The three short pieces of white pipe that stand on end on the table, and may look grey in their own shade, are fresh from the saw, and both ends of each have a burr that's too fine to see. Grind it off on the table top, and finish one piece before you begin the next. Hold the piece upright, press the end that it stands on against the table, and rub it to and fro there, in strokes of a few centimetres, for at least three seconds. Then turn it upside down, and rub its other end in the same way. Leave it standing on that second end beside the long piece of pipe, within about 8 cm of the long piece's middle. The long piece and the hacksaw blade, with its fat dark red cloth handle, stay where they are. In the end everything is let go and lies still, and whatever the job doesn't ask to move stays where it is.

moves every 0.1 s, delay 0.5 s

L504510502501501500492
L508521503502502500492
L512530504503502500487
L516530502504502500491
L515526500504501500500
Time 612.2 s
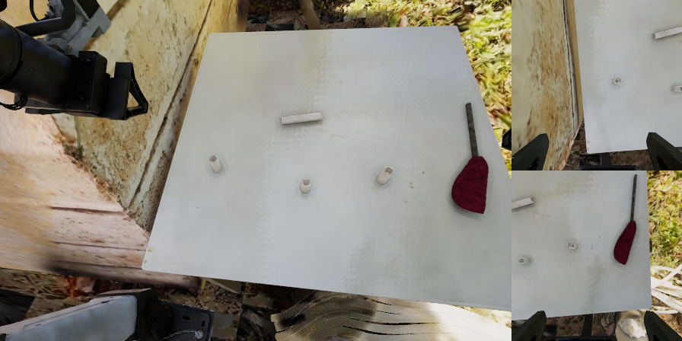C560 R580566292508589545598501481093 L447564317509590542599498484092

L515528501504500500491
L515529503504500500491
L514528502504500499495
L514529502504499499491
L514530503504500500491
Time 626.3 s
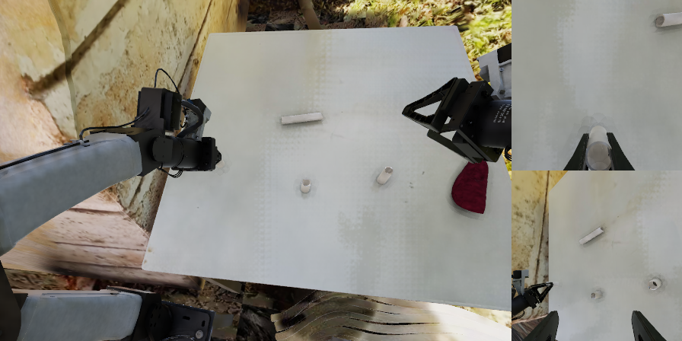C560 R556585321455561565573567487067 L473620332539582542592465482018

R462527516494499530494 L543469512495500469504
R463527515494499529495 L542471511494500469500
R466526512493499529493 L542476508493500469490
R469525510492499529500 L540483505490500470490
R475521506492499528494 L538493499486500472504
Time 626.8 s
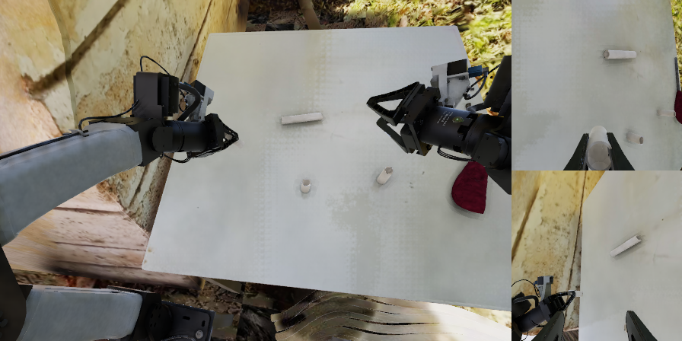C560 R544591333439535571548588498057 L485610338564564543575434488018

R480518503491499525500 L533499497484500475500
R487514501490500520500 L525501497486500480490
R492511500491500513500 L519501498487500483490
R497508500493501507500 L516500499489500484504
R499506500496501503500 L515499499491500486500
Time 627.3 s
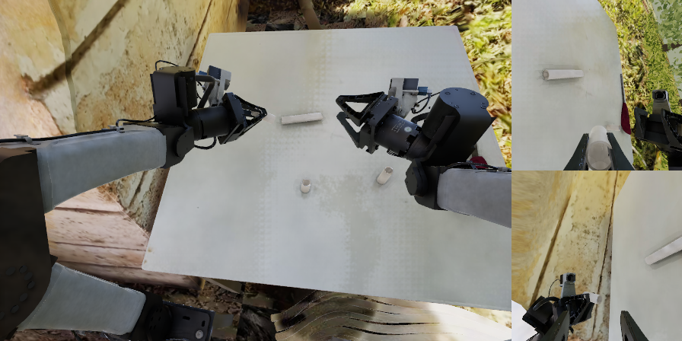C560 R532596341431509571520598507048 L500600344582537544548413485018

R499505500498501502500 L512501498491500488490
R499505500 L508501498493500491490
R499506500 L506501499494500491504
R499506500 L506500500495500490500
R499503500 L508501500495500489490
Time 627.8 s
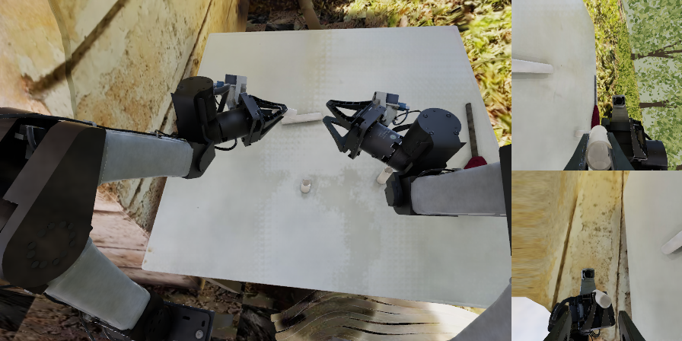C560 R528598341429499570500600500045 L511599345589518541522403494018

L508502499494500488490
L506503499494499491504
L502503500494499495500
L499500502496498497490
L498497503
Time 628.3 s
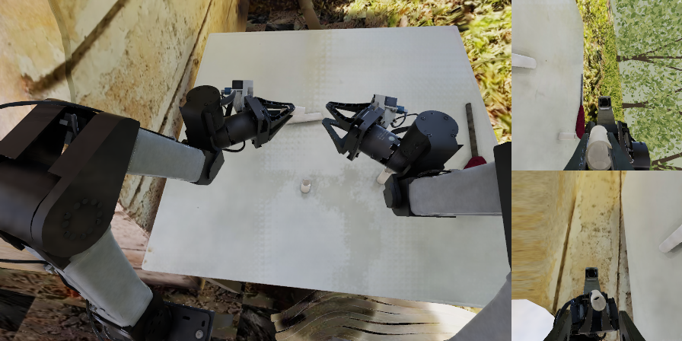C560 R528599341429500571498600499045 L514599345591507540508400498018

L498498503500498499504
L498498503
L498499503501498500490
L498499502
L499499501500499500504
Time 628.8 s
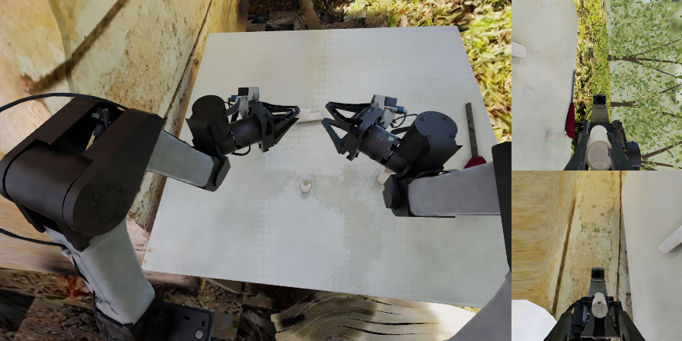C560 R528599341429500571498600499045 L516600344592502538501400503018

hold
L499499500500500500490
L500499500
R491500502 L500499500500500500504
R483501504
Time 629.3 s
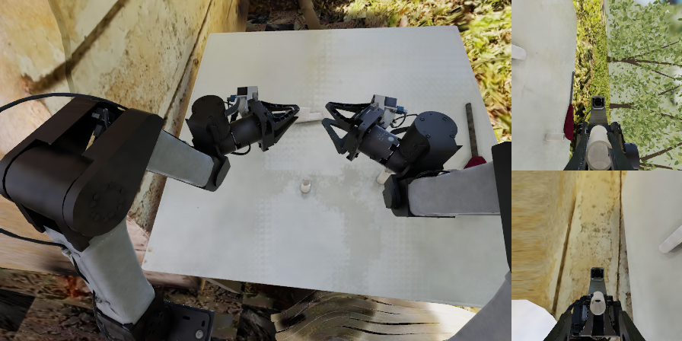C560 R528599341429500571498600499045 L516599344592502540500400503018

R480501506 L500499500500500500490
R485499508
R493496509 L500499500500500500504
R495493510502502499494
R495492510503502499494 L500499500500500500490
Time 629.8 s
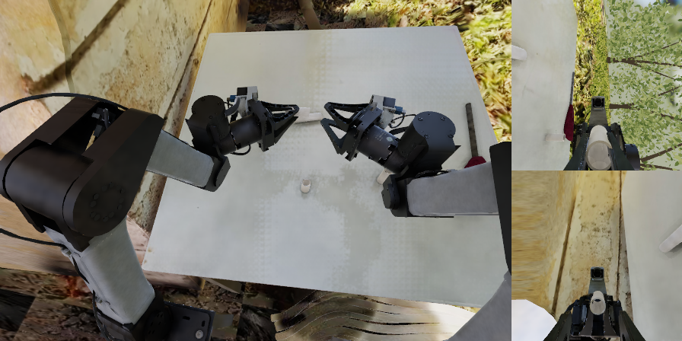C560 R525600341429500570498600498045 L516599345592502540500400503018

R493491511503502500500
R493491511503501500500 L500499500501500500504
R494492510503501500500
R495491510503501500500 L500499500501500500490
R495491509503501500500
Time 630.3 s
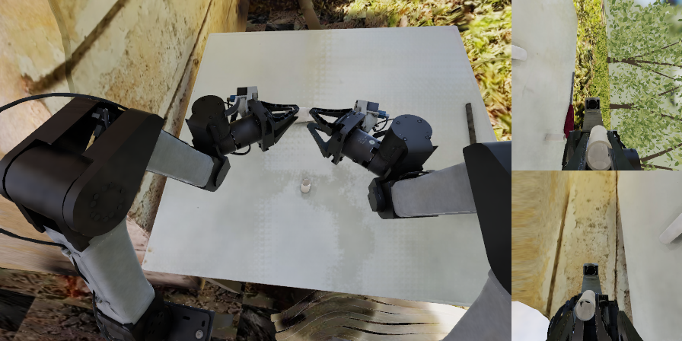C560 R520603342429502570499600496040 L516600345592502540500400504018

R497491509503501500500 L500499500501500500504
R499491508503501500500
R501491508 L500499500501500500490
R501491508
R500491507 L500499500500500500504
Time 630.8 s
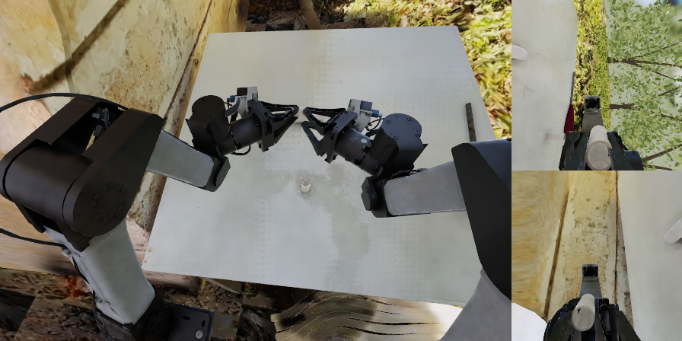C560 R517603343429502570499600497039 L516600345591502540501400504018

R500491507
R500493505 L500499500500500500490
R500496503
R500498502 L500499500500500500504
hold
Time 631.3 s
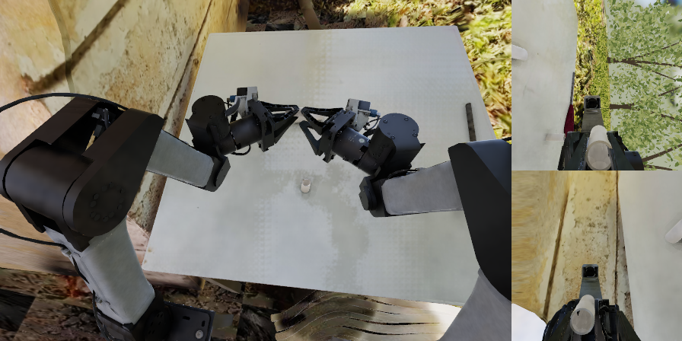C560 R516602343429501570499600497039 L516600345591502540500400504018

L500499500501501500490
hold
L500499500500500500504
R500500500500500500471
R500500500500500500471 L500499500500500500490
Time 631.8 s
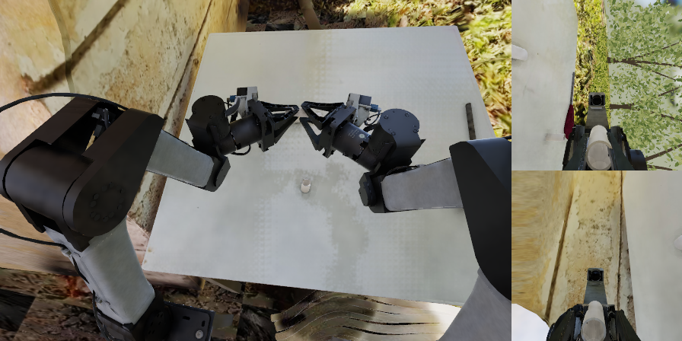C560 R516600345429500571499600499039 L516600345591502540500400504018

R500500500500500500486
R500501499500500500493 L500498500501500500504
R500501499500500500493
R500501499500500500493
hold
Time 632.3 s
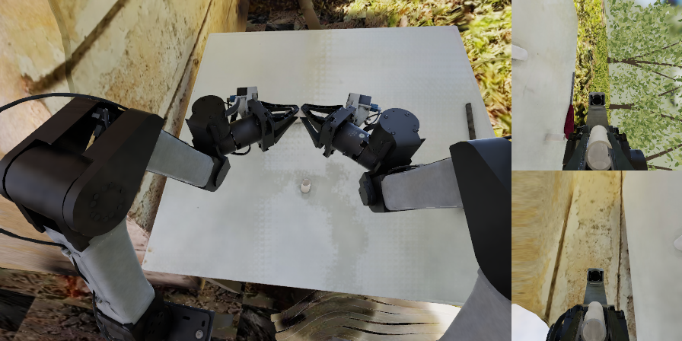C560 R516600345429500571499600499021 L516600345591502540501400504018

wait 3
L500499500501500500528
L500499500501500500528
L500499500500500499515
hold
hold
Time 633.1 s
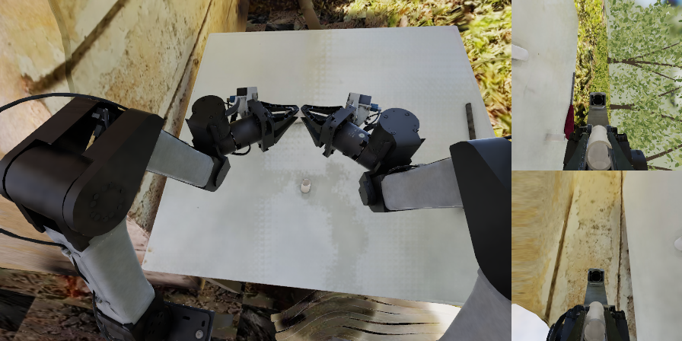C560 R516600345429500571499600499018 L516600345591502541501400504018

hold
R504501499499499492490 L490501502
R508502499499497483490 L480501503
R513491502503496477490 L470500504
R519486507508495474490 L462492509
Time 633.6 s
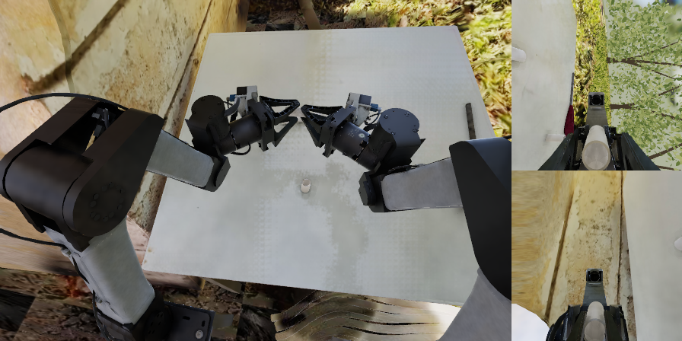C560 R516600345429500571499600500018 L516599345591501541500400502044

R526488512510496473490 L456489511
R528489514511496472490 L457486509
R524484517513495472504 L464487503
R519473521516493472500 L471493499501504500500
R520472523516493472490 L479496497500505500500
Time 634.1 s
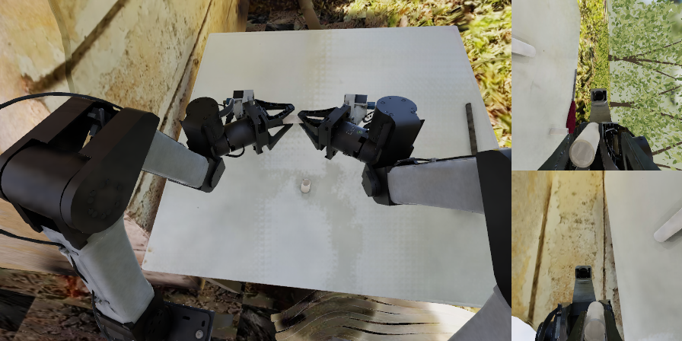C560 R515604344426519565517598490018 L510602345592503539501400506045

R521476523515493471490 L482497498499504500500
R521483524513494471490 L490497497500504500500
R521491524511494471490 L495496498
R520500523509495471504 L498495498
R518505521507495472500 L498495499
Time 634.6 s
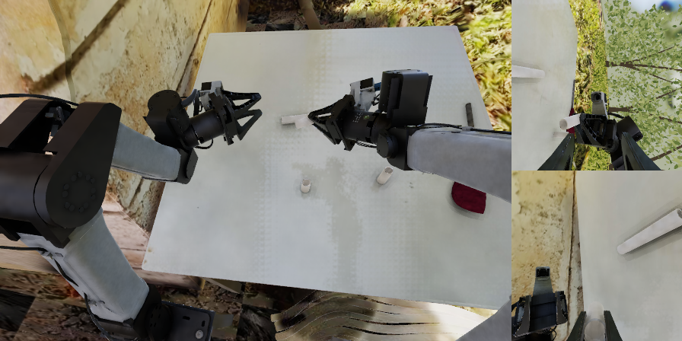C560 R522609347432543559547588490018 L495598349590501543499400503045

R516506519506495472490 L498495500
R513507518505495472490 L497495501
R510508515505494471490 L498496501
R510509514505495471504 L498497501
R510511512504495471500 L499497502
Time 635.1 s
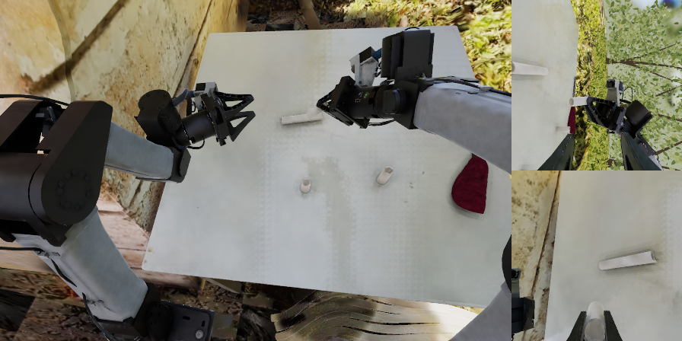C560 R529609354447563557577563502018 L492598348592501540500400504045

R510511511503496472490 L500497502
R510512509503496472490 L500497502
R510512508503496472490 L500498501
R509513506502498480490
R508513506502500488504
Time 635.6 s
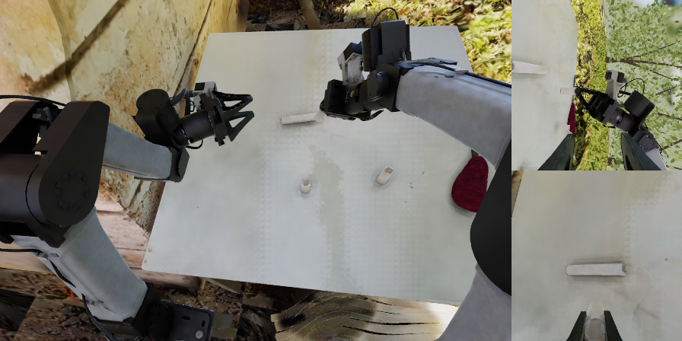C560 R531616357467577555594533511018 L492597348592501539499400504045

R508511505502501494500
R506512502500501497490
R504516498
R504517497
R503514496
